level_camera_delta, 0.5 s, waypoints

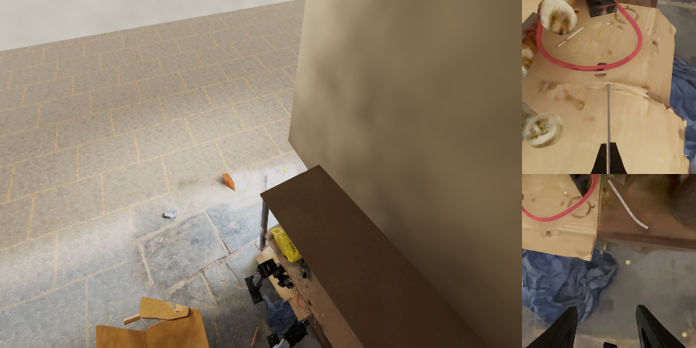R 277 2109 166, 38 87 31, 63 0 -78, 54. L 230 2201 467, 56 65 -51, -66 -2 -75, 5. Camera 2218, 0 80 60, 100 0 0

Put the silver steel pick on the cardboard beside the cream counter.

R500500500500500500499 L500498500500500500524
